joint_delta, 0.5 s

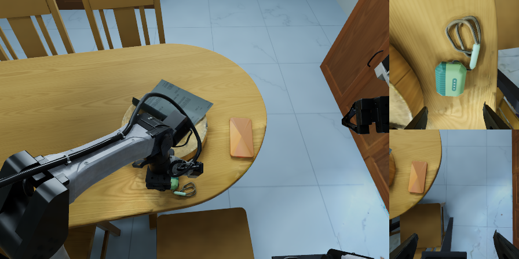R joints -14 77 100 -84 -6 -12, 276 -360 315, 48 0 -88, -1 -100 0, 92. L joints -38 108 78 -62 1 56, 266 102 64, -2 2 -100, -100 7 2, 65. Camera 8 18 709, 55 -2 -83, -4 -100 0

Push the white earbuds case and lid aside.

L493504509502498508499
